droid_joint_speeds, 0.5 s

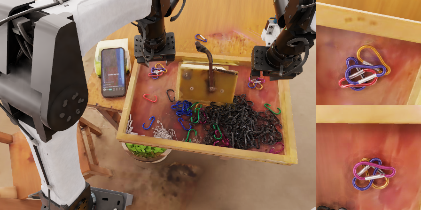R joints 7 113 86 -59 0 6, 386 -187 67, 7 1 -100, 1 -100 0, 48. L joints -18 121 98 -64 -2 -29, 400 103 67, 7 2 -100, 18 -98 -1, 52. Camera 62 7 558, 38 14 -91, 16 -98 -8

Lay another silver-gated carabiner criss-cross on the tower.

[0.02, -0.36, -0.62, 0.83, 0.12, 0.16, 0.38, 0.05, 0.17, 0.05, 0.09, -0.02, 0.03, 0.35]
